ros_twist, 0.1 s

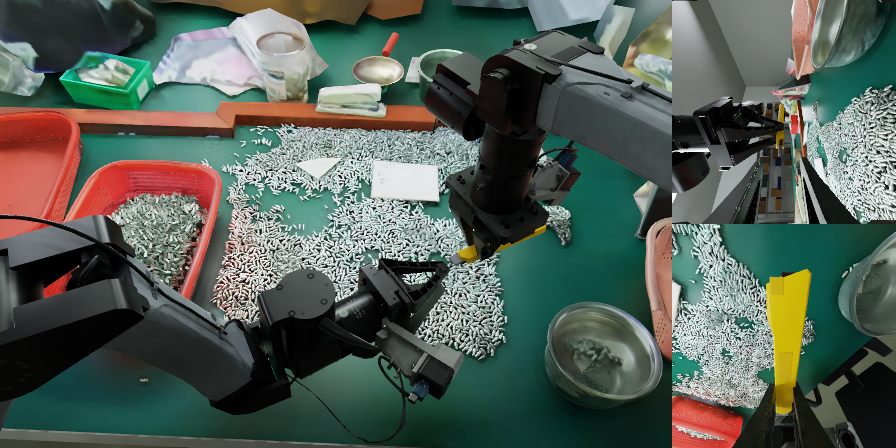R 318 -148 149, -1 0 -100, -85 -53 0, 18. L 272 -92 139, 55 -84 -2, -1 1 -100, 39. Camera -116 -3 687, 65 4 -76, 5 -100 -1

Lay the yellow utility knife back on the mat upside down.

right_twist: {linear: {x: 0.118, y: -0.188, z: -0.010}, angular: {x: 0.01, y: 0.01, z: 0.62}}
right_gripper: {position: 0.000}
left_twist: {linear: {x: -0.050, y: 0.077, z: 0.008}, angular: {x: 0.00, y: 0.00, z: 0.00}}
left_gripper: {position: 0.046}
